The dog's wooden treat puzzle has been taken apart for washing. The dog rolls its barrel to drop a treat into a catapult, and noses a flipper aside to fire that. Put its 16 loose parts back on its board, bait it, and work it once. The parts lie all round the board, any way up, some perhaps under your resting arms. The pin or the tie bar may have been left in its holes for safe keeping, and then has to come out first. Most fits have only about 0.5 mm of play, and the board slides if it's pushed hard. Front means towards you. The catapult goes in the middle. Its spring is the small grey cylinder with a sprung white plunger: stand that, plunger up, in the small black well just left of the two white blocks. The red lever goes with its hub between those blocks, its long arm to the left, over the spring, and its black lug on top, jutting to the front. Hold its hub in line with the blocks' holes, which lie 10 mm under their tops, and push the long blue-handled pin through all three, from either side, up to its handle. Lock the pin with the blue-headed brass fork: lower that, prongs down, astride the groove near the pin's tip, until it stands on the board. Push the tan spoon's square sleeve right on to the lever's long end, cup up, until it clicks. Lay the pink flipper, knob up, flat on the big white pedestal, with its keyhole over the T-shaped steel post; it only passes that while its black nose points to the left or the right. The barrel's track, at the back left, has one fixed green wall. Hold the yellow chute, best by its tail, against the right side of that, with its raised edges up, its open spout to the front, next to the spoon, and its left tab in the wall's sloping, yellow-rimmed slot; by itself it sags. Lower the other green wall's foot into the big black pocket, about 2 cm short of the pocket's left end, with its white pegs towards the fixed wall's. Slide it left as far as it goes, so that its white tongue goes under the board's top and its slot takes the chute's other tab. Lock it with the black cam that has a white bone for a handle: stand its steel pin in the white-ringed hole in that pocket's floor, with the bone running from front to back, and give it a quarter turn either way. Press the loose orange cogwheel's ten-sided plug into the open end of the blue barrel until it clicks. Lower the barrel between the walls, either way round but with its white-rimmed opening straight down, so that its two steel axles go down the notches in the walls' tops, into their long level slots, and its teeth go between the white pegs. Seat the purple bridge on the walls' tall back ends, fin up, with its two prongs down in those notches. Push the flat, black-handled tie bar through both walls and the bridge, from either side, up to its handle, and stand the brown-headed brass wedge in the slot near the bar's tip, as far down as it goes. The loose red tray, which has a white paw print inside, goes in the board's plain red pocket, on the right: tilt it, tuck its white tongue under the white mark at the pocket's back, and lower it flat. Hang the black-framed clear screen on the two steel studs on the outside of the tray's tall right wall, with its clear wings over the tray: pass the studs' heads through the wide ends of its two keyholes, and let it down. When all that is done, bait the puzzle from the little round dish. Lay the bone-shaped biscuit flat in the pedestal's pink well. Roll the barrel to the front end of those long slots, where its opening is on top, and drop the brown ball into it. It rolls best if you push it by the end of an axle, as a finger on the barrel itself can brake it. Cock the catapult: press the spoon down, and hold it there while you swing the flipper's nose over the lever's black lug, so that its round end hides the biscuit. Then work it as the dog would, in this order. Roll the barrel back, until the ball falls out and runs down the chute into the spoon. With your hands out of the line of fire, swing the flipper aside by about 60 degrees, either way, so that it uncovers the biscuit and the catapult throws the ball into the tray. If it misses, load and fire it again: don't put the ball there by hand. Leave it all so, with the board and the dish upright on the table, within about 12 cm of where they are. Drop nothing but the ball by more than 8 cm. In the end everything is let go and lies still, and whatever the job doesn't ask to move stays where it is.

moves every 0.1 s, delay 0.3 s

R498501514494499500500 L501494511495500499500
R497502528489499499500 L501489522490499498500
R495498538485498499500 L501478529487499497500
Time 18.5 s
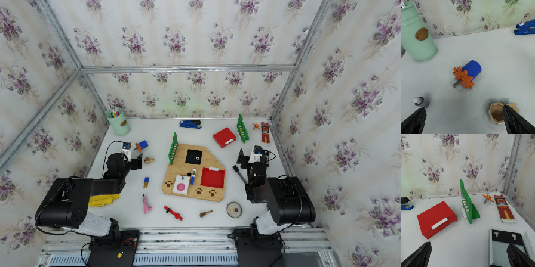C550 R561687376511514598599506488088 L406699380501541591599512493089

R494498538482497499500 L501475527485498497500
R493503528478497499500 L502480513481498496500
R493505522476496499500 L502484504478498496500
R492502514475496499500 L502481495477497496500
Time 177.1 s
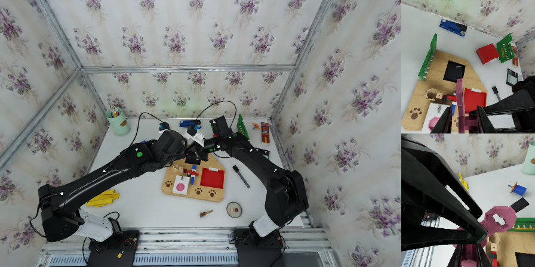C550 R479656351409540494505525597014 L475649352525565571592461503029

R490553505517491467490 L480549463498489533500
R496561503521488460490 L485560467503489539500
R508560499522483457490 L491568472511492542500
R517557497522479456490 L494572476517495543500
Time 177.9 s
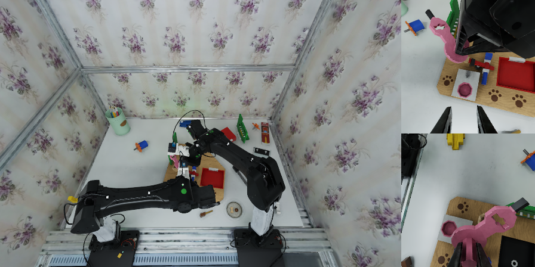C550 R474681351444583494488499599014 L478683327481564574598520508029

R528520495509477471490 L497535499518507513500
R528516494507478473490 L496529500516507510500
R525515495505479475490 L494522501512506508500
R523516495504480477490 L493518501510506508500
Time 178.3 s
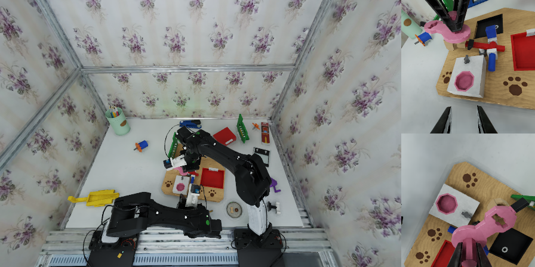C550 R478691349474596497463493593014 L478704322475544586591542505029

R519520496502486483490 L493508502508504507500
R516522497500491488490 L494501503506502506500
R513517498499495492490 L494495503504501505500
R510512498499497494490 L493494503504501505500
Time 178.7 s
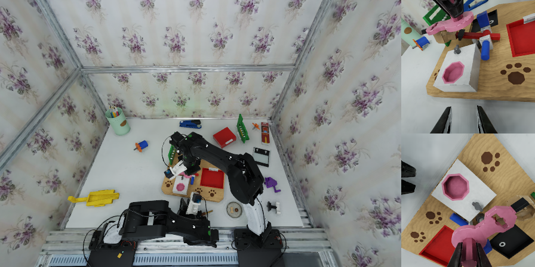C550 R482696348493600500446496584014 L478713322478536591589545504029

R507507499499498496490 L493494502503501506500
R507504498498499496490 L492493502503501506500
R507504497498499496490 L492494502503501507500
R508503497498499496490 L492494502503501507500
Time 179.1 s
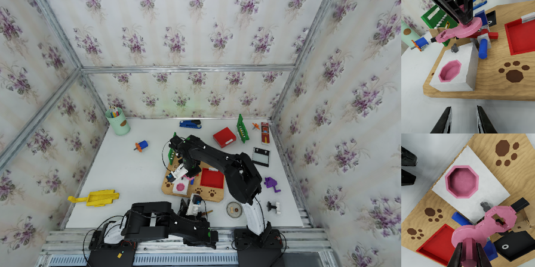C550 R484700348497600501443497582014 L478713322479535591590544505029

R508503497498499496490 L492493502503501507500
R507504497498499496490 L491494502503501507500
R507504496498499496490 L491494502503501507500
R507504496498499496490 L491494502503501507500
R508504496497499496490 L491494502502501507500
R508504496497499496490 L492493502502501507500
R508503496497499496490 L492494502502500507500
R507503496497499496490 L493493502502500506500
R508504496497499496490 L493494501502500506500
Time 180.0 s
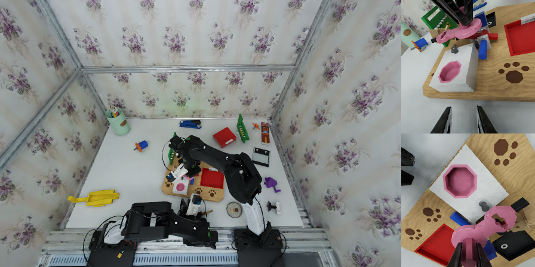C550 R484700348496600501443497582014 L478713322479534592590544504029

R508504496497499496490 L493494501502500507500
R508504496497499496490 L493494501502500507500
R507503496497499496490 L493494501501501507500
R507503496497499496490 L494494501501501507500
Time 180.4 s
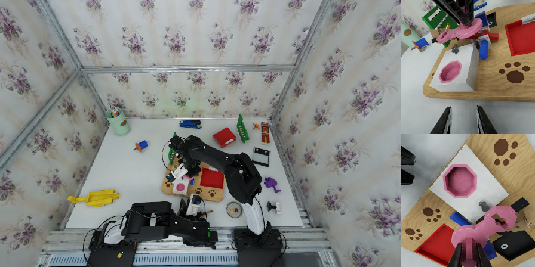C550 R484700348496600501443497582014 L478713322479534592590543505029

R507503496498499496490 L494494501501501507500
R507502496498499497490 L494494501501501507500
R507501496498499497490 L494494501501501507500
R507501496498499497490 L494494501501501507500
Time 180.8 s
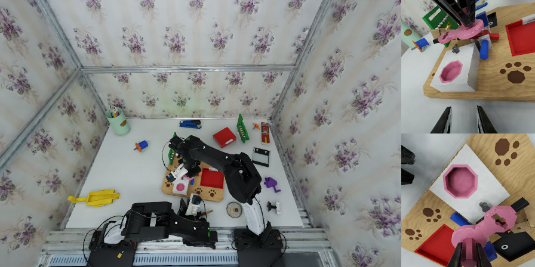C550 R484700348497600501443497582014 L478713322479534592590544505029

R507501496498499497490 L494494501501501507500
R507501496498499497490 L494494501501501507500
R507501496498499497490 L494494501501500506500
R507501496498499497490 L495495501501500505500
R506501497498500497490 L496497501501500503500
R504501498 L498498501
R503500499 L498499501
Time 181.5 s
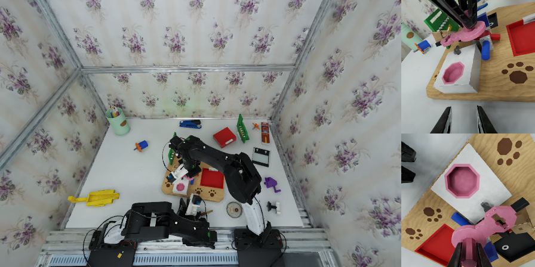C550 R484700347498600500442499582014 L477712322478532592588547505029

L498499500
L498499500
L498499500
L498499500
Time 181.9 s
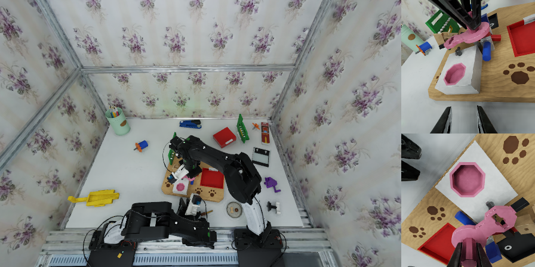C550 R485700347499600499442500582014 L477712322478531592588548505029

L498500500
hold
hold
R499499501
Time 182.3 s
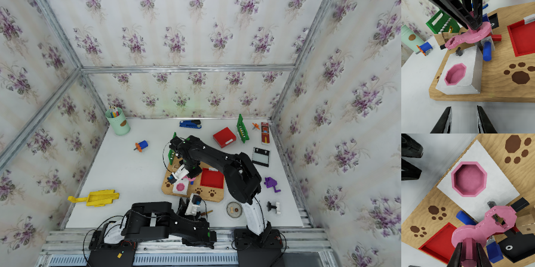C550 R486700347500600499442501582014 L477711322478531592587548505029

R498499501
R498499501
R498501501
R497504500
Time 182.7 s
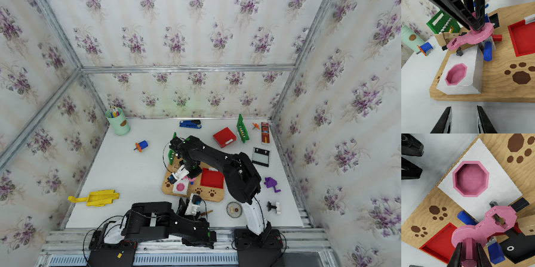C550 R486701346501600498442502582014 L477711322478531592587548505029

R497506499501499500490
R497508499
R497507499
R497507499
R497505499
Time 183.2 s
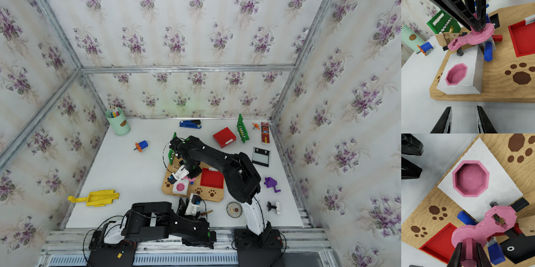C550 R486701347501600499442502581014 L477711322478531592588548505029

R498505499
R498504499
R498504499
R498504499
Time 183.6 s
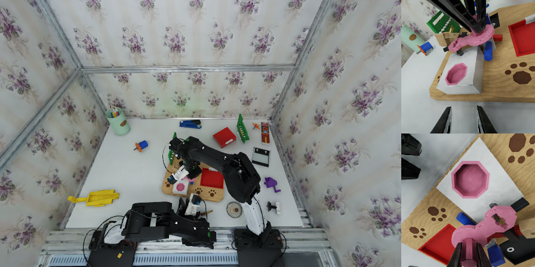C550 R486702346501600499442502581014 L476711322477531592587548505029

R498504499
R498504499
R498504499
R498504499
R498503499
R498501500
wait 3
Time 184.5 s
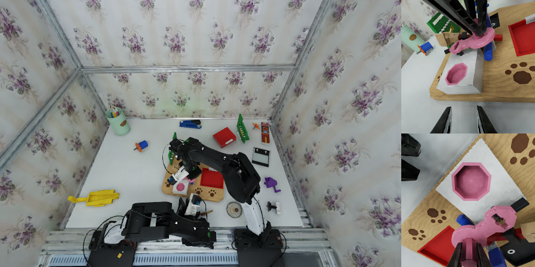C550 R485703346501600499441501581014 L476711322477531592587548505029

hold
R500500499
R499500499
hold
hold
hold
hold
R501500501
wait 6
R501503500
R501506499499500499490
R500508498498500498490
R500507499
R500505499
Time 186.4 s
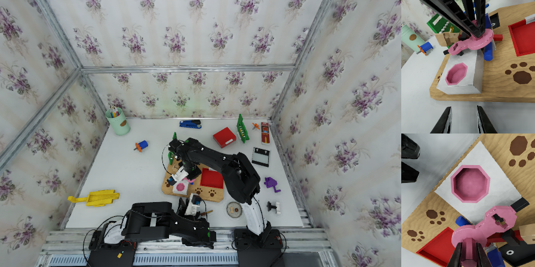C550 R485703346501600499441501581014 L476711322477531592587548505029

R500505500
R500505500
R500505500
R500505500
R500506500
R500505499
R500505499
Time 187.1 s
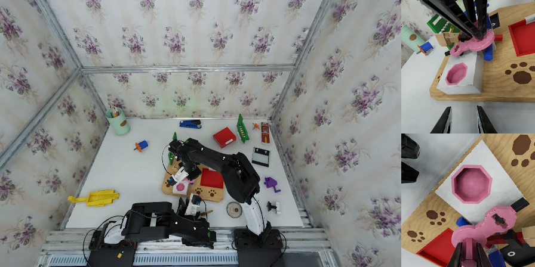C550 R485704346501600499441502581014 L476711322477531592587548505029

R500506499
R501500501500500500490
R502494503502500500490
R501494503
R501494502
R501495502
R501495502
R501495502
R501495502
R501495502
R500495502
R500495502
R500495501
R500495501
R500495500
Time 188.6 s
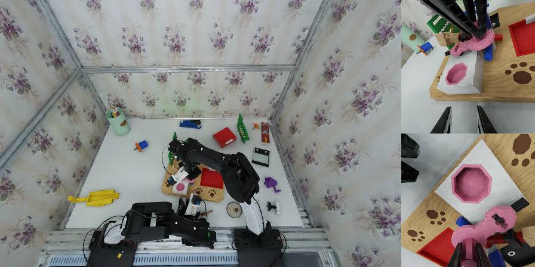C550 R485704346502600499441502581014 L476711322477531592587548505029

R499495500
R499495500
R499495500
R500495500
R500495500
R500495500
R499495500
R499495500
R499495500
R499495500
R499496500
R499496499
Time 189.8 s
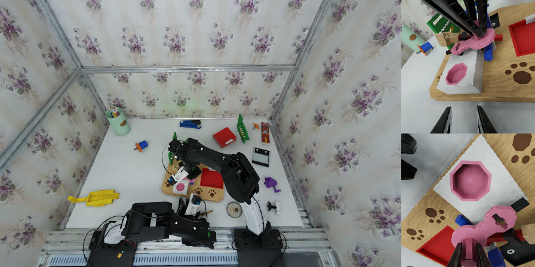C550 R485703347503600500441502581014 L476711322477531592587548505029

R500497499
R500497499
R498498498
R497500496500498500490
R497500497
R498500498
R498500497
R498500497
R498500498
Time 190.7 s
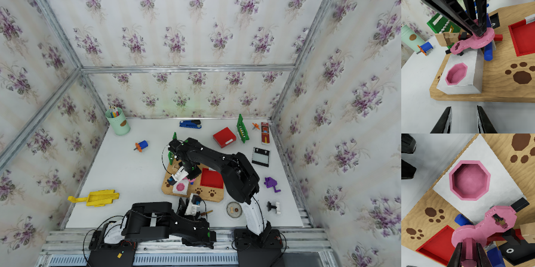C550 R485703347503600500441501581014 L476711322477531592587548505029

R498500498
R498500498
R498500498
R498500498
R498500498
R498500498
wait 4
R500500499499501501490
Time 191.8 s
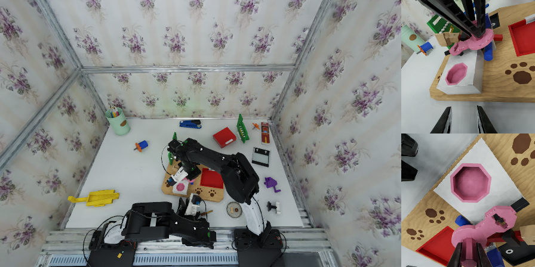C550 R485703346503600500440501580014 L476711322477531592587548505029

R500500499498502503490
R500500499498502502490
R500500499498502502490
hold
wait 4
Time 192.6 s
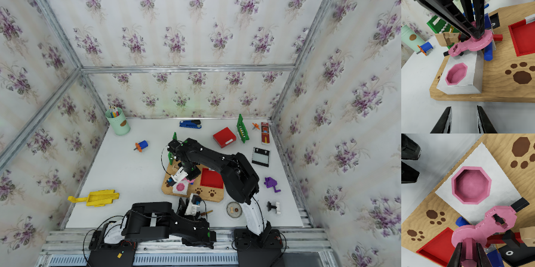C550 R484703346502600499440502580014 L476711322477531592587548505029

hold
hold
hold
hold
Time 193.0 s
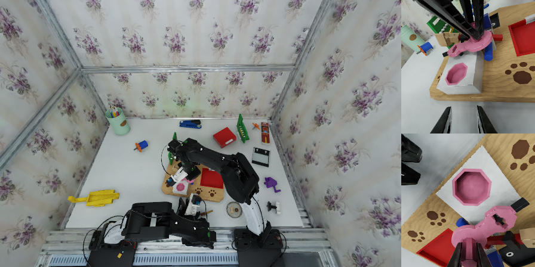C550 R484703345501600499440502580014 L476711322477531592587548505029

hold
hold
hold
hold
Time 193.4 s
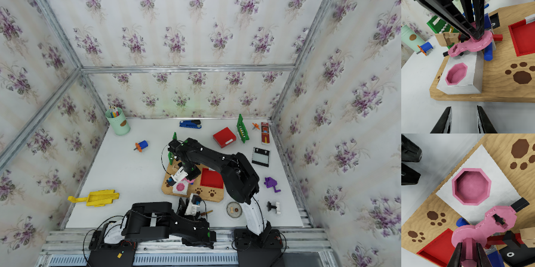C550 R484703345501600498441502580014 L476711322477531592587548505029

hold
R501499501
R502499502
R502499502
R501499502
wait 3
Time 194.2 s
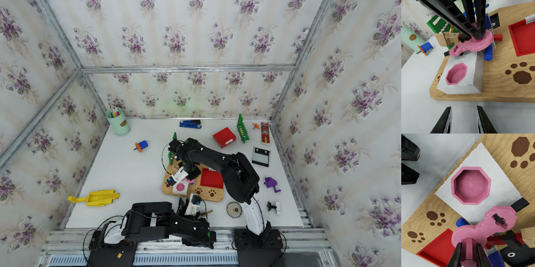C550 R485704346501600498441502581014 L476711322477531592587548505029

hold
R500500500
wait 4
R502500500500500499490
R503501500
R505502501500501498490
R506502501
R507503501500501497490
R507503501500501497490
R507504500499501496490
R508506500499501496490
R507506499499500496490
R506507499498500496490
R506507499498500496490
R506507499498500496490
R506507499498500496490
R506507499498500496490
R506507499498500496490
R506507499498500496490
R506507499499500496490
R506506498498500497490
R505506498498500497490
R505506498498500497490
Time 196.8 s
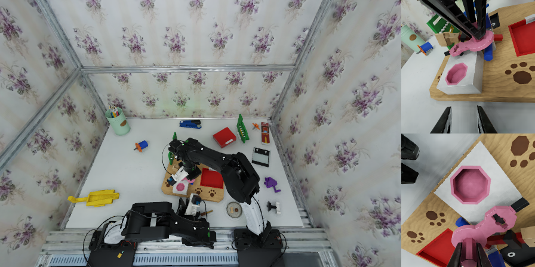C550 R485704346501600498441502581014 L476711322477531592587548505029

R505506498499501497490
R505502498
R505500498
R505500498
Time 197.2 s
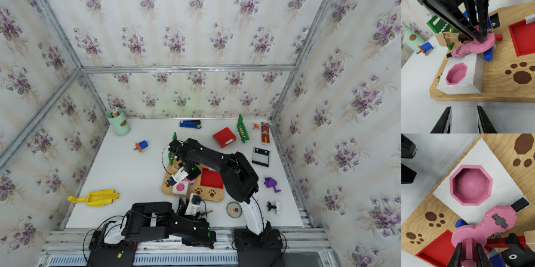C550 R485705346502600497441503581014 L476711322477531592587548505029

R505500498
R505500498
R505500498
R505500498
R504500498
R504500498
R504500498
R504500498
R504500498
R505500498
R504500498
R499500499500500501490
R496499500501499503490
R493499500502499504490
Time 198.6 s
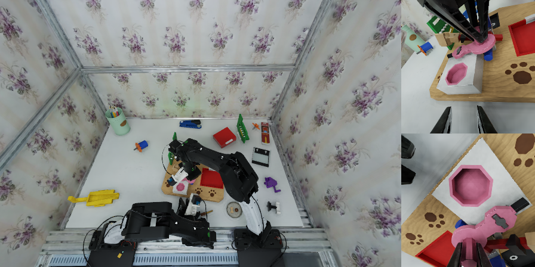C550 R485706346502600497442503581014 L476711322477531592587548505029

R492497500502499504490
R493497500502499504490
R494499500502499504490
R494499500502499503490
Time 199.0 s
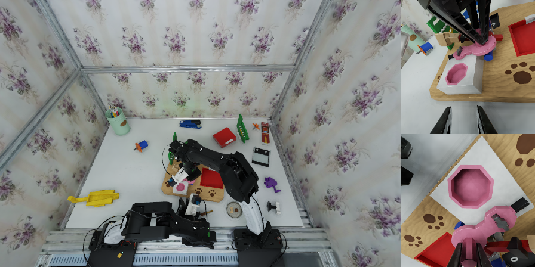C550 R485706346502600498442503581014 L476711322477531592587548505029

R495500500502499503490
R498500500501500501490
R500502500501500500490
hold
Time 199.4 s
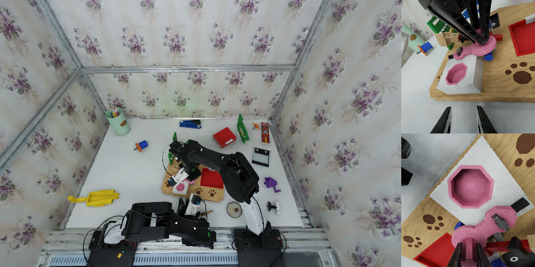C550 R485707346501600498442502581014 L476711322477531592587548505029

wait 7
R493497501502499503515
R487492503503498506515
R488483502502499505512
R484472504502499507500
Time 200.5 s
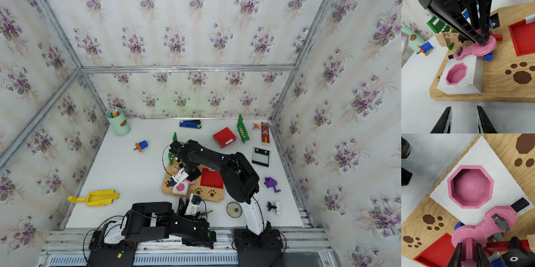C550 R485707346501600499442502581015 L476711322477531592587548505029

R482459507502505509500
R482451510503511510500
R482455513501525511500 L493484504499497499516
R483462515500536512500 L485469507498493497516
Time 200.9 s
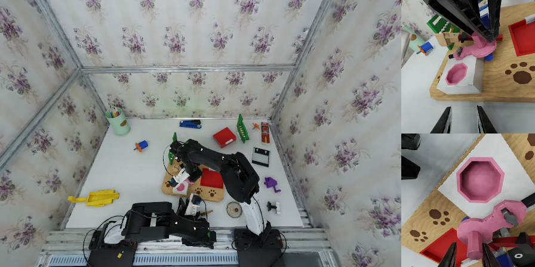C550 R487703346505600498443504582028 L476711322477531592587548505029

R482472516498544513500 L470456514495486494509
R480481516496548513500 L456448521493479491500
R477487517495550514500 L437452525492472488500
R475490519495551515500 L425460523490467487500
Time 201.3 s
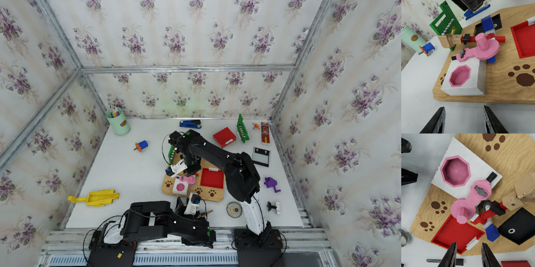C550 R486692350501600500469500595028 L474706324475532591588547508045

R474492520495552515500 L417472516489463486500
R473492522496552516500 L415479510489461483500
R472493524495552516500 L417487500490460482500
R471495525495552517500 L419493493490459480500
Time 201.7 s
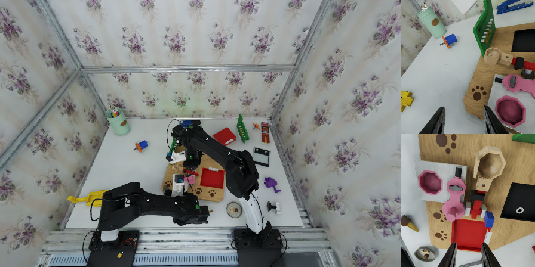C550 R486691354497600497518504598028 L454692334453544577587536533045

R470496528496552518500 L427499485492459479500
R470497529496552518500 L432504480493459477500
R469498532496551518500 L442510474496460476500
R469501534495551518500 L449514472497460476500
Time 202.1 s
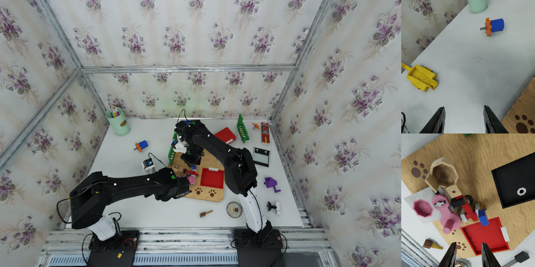C550 R486692359491599494565510575028 L427687337435559548571524566045

R469502535495550518500 L459519473500460475500
R469502536496549518500 L466523476503460474500
R469503536496547518500 L475528483506462474500
R470505536495546518500 L481532490509463474500
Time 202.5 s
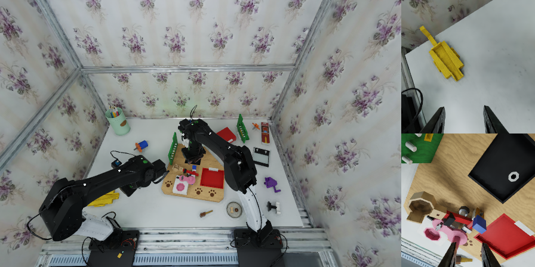C550 R486696364484599493593517532028 L407690330435574516540516590045

R472509534495544518500 L489538505511470478500
R473513533495542518500 L494542517512476481500
R475519530496537516500 L498541522511487487500
R475522529497532516500 L498539523509493491500
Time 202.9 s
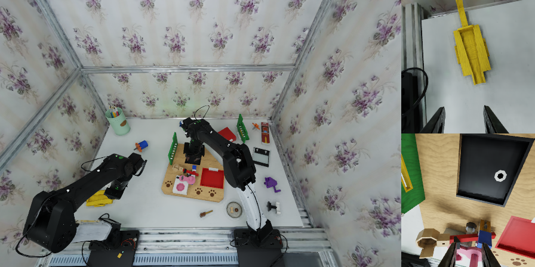C550 R484700371476597495596523484028 L395698323449586493502509600045

R475526525500521514500 L501525519508498494500
R475527522504512513500 L503513517507500495500
R475514521506505513500 L504505514507501496500
R475502520508501512500 L504503509505500496500
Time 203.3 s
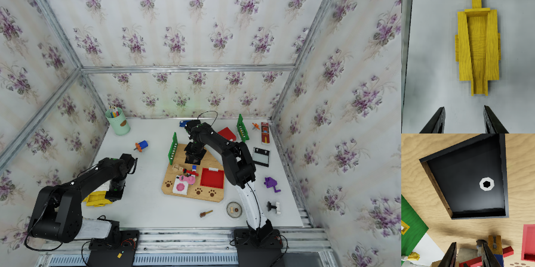C550 R485710373472596495584522450028 L393710326457590491490505599045

R474492521509500512500 L503502506504500497500
R476491519509499511500 L503502505503499497500
R477491517508498511500 L502502504503499497500
R478492515507498510500 L502501504503499497500
